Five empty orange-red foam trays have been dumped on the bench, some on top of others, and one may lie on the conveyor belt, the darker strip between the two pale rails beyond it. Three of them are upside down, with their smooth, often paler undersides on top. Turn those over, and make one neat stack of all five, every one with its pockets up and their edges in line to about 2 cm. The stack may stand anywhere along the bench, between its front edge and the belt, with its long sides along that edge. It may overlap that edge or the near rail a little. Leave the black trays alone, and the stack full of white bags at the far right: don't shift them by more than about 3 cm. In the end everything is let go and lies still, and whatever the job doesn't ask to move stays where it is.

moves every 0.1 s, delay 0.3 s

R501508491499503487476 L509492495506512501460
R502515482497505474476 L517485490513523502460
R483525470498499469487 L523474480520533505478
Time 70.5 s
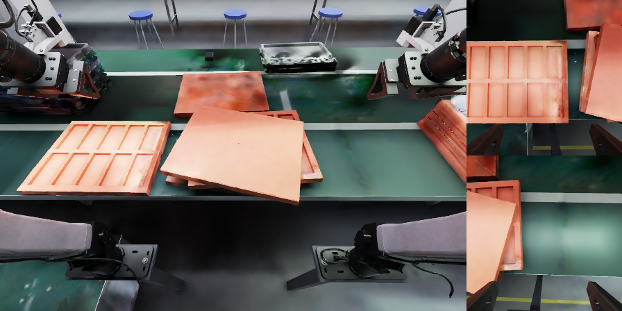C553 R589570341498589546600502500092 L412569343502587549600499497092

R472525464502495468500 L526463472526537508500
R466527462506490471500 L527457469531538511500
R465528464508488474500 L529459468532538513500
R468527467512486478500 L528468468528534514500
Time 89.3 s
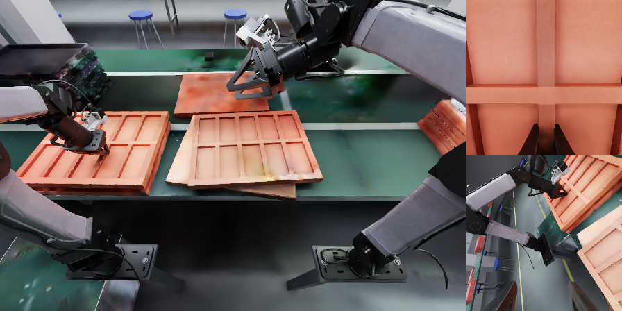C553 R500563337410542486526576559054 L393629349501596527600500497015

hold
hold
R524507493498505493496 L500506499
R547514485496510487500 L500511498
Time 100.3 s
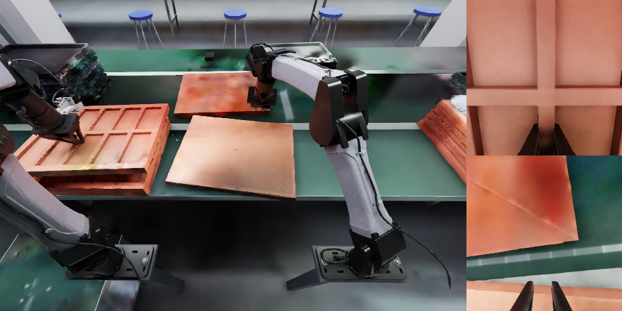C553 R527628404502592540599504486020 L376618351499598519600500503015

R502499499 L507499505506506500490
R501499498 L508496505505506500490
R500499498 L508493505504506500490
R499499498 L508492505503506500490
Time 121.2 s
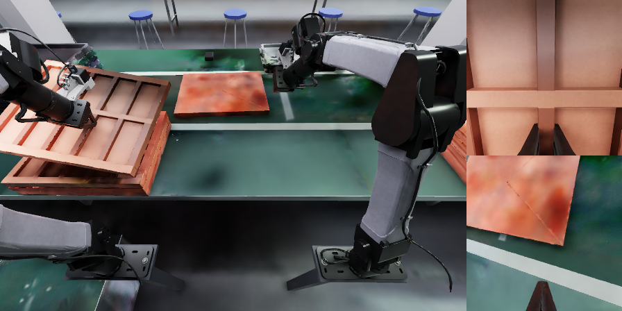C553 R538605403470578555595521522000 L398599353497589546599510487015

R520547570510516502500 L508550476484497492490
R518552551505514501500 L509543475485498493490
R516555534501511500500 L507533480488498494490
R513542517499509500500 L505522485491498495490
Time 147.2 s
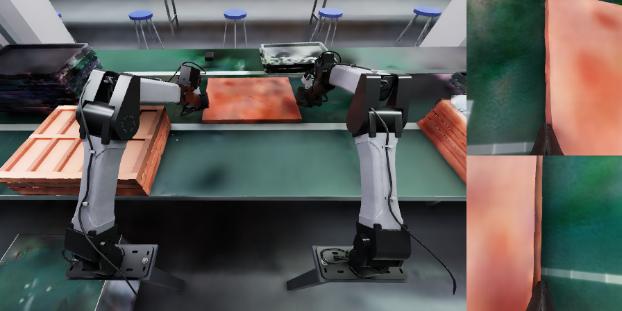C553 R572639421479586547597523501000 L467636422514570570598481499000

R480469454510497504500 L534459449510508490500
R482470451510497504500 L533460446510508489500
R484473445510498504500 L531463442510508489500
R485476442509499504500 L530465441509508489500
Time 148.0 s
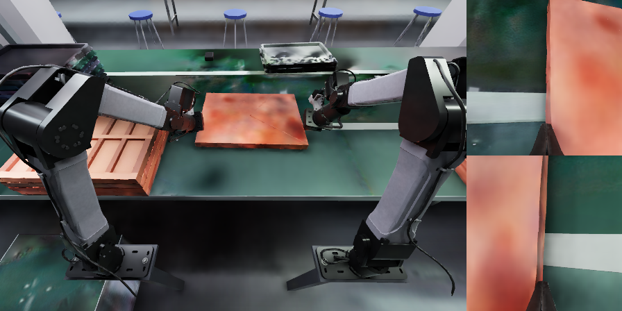C553 R570637386478587545597524500000 L465635390514570570598483497000

R490491436505499504500 L520479441506505488500
R497494437504501502500 L509483444505501491500
R504499440502503500500 L500489449504498493500
R506503442502504499500 L498492453504497494500
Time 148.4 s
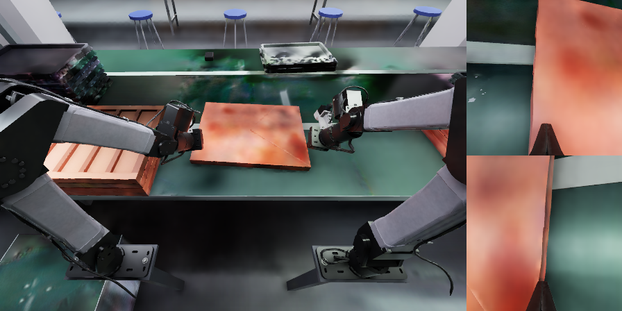C553 R567635359476586545596526500000 L470632365521568570597479491000

R506507447500504498500 L495498458503496495500
R506512448498504498500 L493503462502495496500
R507512456498503498500 L493506469502495497500
R507512463499503498500 L494505473502496497500
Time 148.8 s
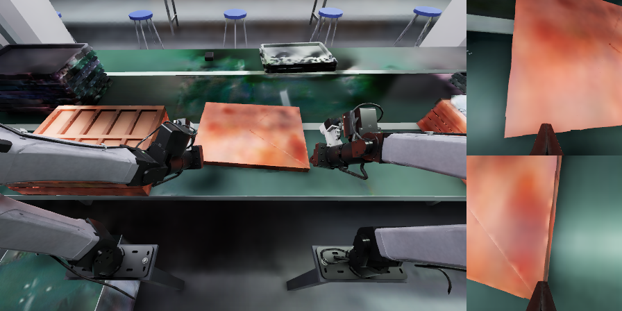C553 R565633342474583550596529502000 L473631347529566569595473485000

R507509475501503498500 L496499484503496496500
R507506484502503498500 L498492492505496494500
R507512487499503498500 L496496498504495496500
R507518487497503498500 L493504498502495499500
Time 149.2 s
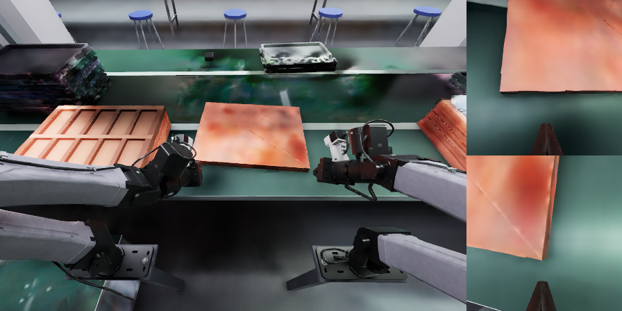C553 R565634331474582552596529502000 L473634336531566568595472484000

R510521487496504496500 L486509498501494502500
R514519490496506494500 L481514498500493505500
R518514493498507493500 L476515497499492507500
R521512495499508491500 L475513498499492508500
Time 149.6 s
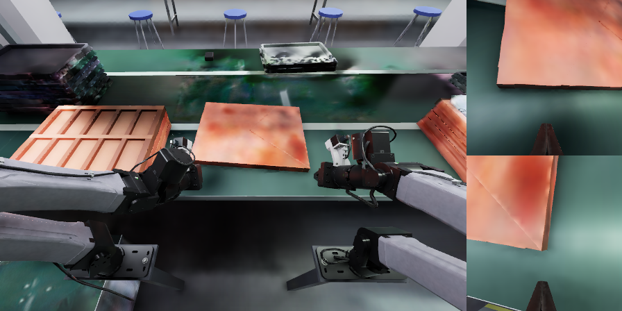C553 R565635328474581552596529502000 L474634334532564570594470484000

R529511494499508491500 L469510498499492507500
R536510494499508490500 L461510497499493508500
R532509493499507491500 L465509496499494507500
R522510491498503492500 L476505496499496506500
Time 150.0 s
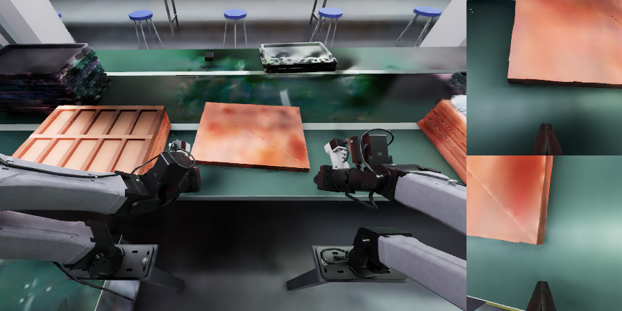C553 R565637327475583550596529500000 L471637334528566570595473487000

R514509490498501493500 L487503496499498505500
R512509490498501494500 L488504496499499505500
R512509491498502494500 L489503496500499504500
R511509491498503495500 L489503496500498504500
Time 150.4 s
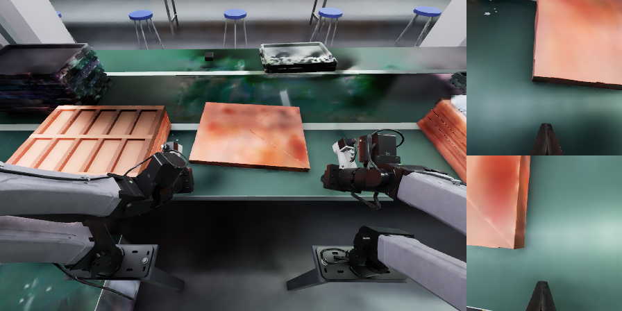C553 R571637328480583552596526495000 L465639334523567571597475492000

R510508492498502495500 L490503497500498504500
R508506494499502496500 L491503498500498503500
R506503497499502497500 L494502498
R503501499 L497501499
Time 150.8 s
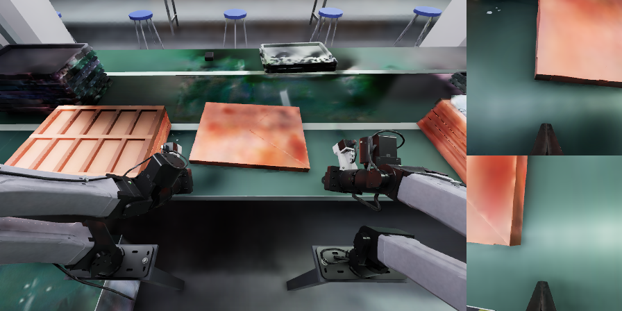C553 R572638327481584551597524495000 L464639334522567571597477492000

hold
hold
hold
hold
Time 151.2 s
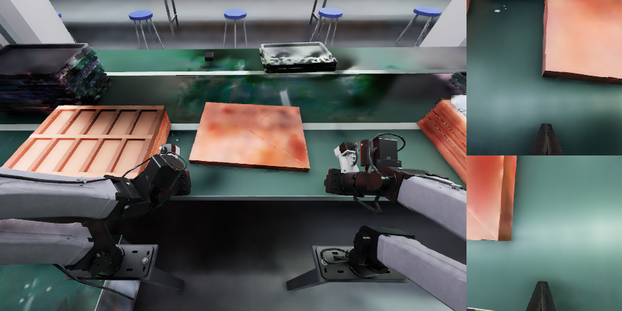C553 R574639326485585550598521494000 L462640333519568571598480493000

hold
R499495506 L497496507
R498491512 L492491514
R498489528 L490489531500502499500
R497486545 L496488544500505498500
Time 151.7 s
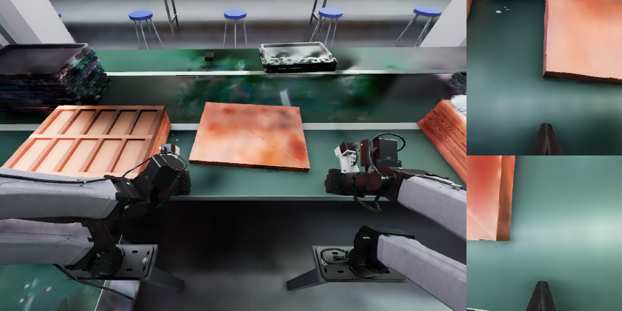C553 R574639325485585550598521493000 L461640333519568571598480494000

R495487564504502500500 L508490561500508498500
R495488578507503500500 L520493572501511497500
R496488583509504500500 L526493576503511496500
R496490582510504500500 L527493574505511494500
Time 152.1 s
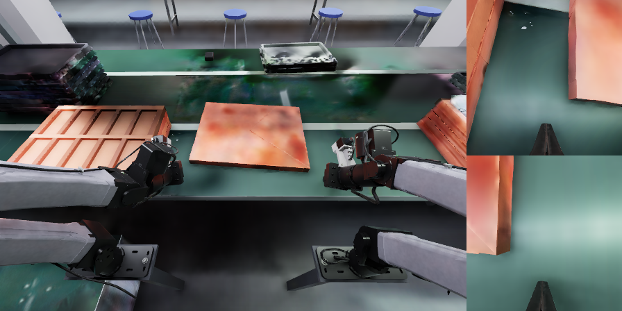C553 R573640330485588544598521492000 L453639343512570571598483501000

R497493568510504500500 L524494559505510494500
R496496554508503500500 L520497547505509495500
R496497536507502501500 L518498528504507495500
R496496526506502501500 L517498518504506496500
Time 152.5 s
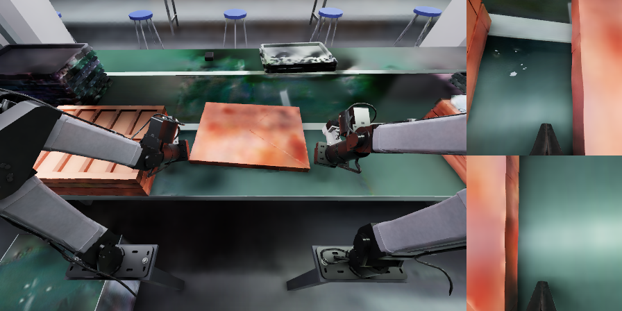C553 R572640351486588545598520491000 L455641364513571569599484498000

R495495519506501501500 L516497511503505496500
R493495517505501500500 L517496510503505496500
R492496516505500500500 L517495510503504495500
R492496516505501500500 L517495510503504495500
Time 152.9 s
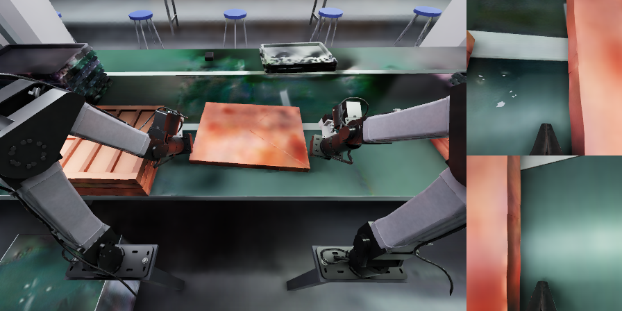C553 R572642358487587547597520489000 L457642371516571569598483495000

R493495516505501501500 L518495509503504496500
R493495515504501501500 L519495509503504496500
R491495515505500502500 L522494508503505495500
R488494515505499503500 L524493508503506493500
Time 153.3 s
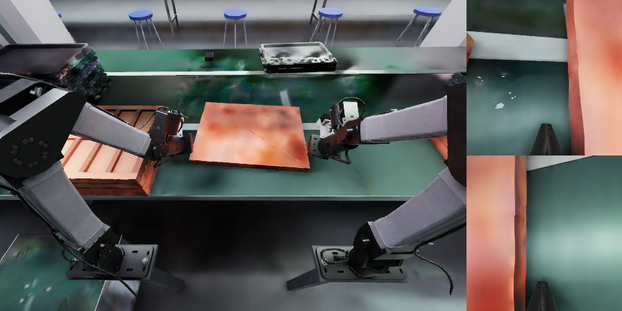C553 R570642358487587547597520490000 L457642371516571569598483494000

R485493516505497504500 L527491508503507492500
R483493515505496505500 L530489507503508491500
R482492515505496506500 L531488507504509491500
R481491516505495507500 L531488506503509490500
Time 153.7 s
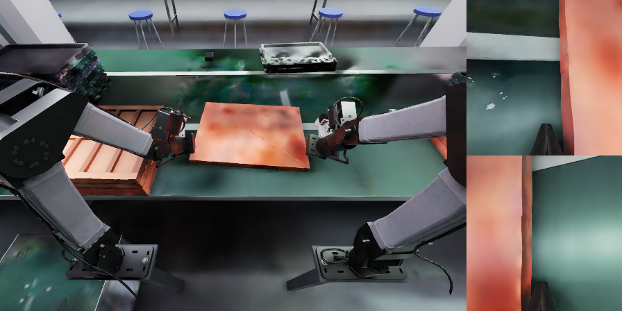C553 R569641359487587548597521490000 L460642371518571569598483492000

R482491516505496507500 L530488507503509491500
R482491516505496507500 L529488507503508491500
R482491516505496507500 L529488507503508491500
R482491516505496507500 L529488507503508491500
R482491516505496507500 L529488507503508491500
R483491514505496507500 L529488507503509491500
R483491513505496507500 L530488507503509491500
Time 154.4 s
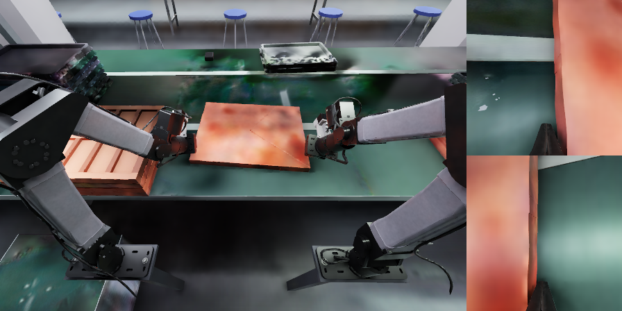C553 R568641359486587548597521491000 L461641371519570568598482491000

R483491513505496507500 L530488507503509491500
R483492512505496507500 L529488506503508490500
R483492510505496507500 L529489505503508490500
R483492510505496507500 L529489505503508490500
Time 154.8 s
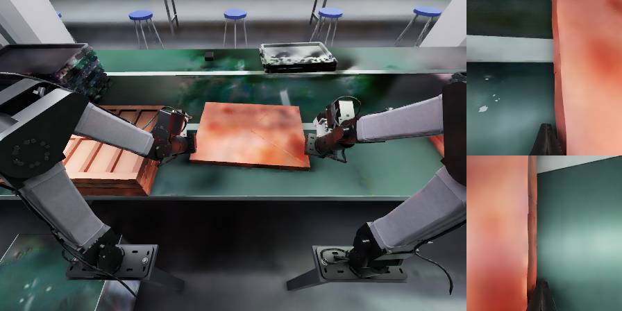C553 R568641360486587548597520491000 L461641371519570569598483491000

R483492510505496507500 L529488505503508490500
R483492509504496507500 L529488505503508490500
R482492509504496507500 L529489505503508490500
R483492509504496507500 L529488505503508490500
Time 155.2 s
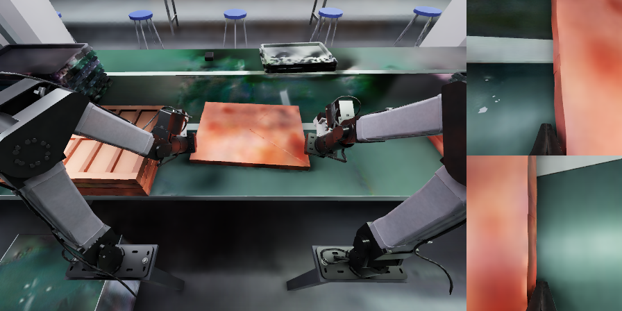C553 R568641360486587548597520491000 L461641372519570569598483491000

R483490506504495507500 L528486503503508490500
R482487504504495507500 L527484502504507490500
R483488497504495507500 L527484495504506490500
R483488490504495507500 L527484488504505490500
R484489479503494507500 L526484478504505490500
R485491470502494507500 L526484469504505490500
R486494463501494507500 L526485463503504489500
R487497458500493507500 L525486461502504489500
R488499453499493507500 L525487459502503489500
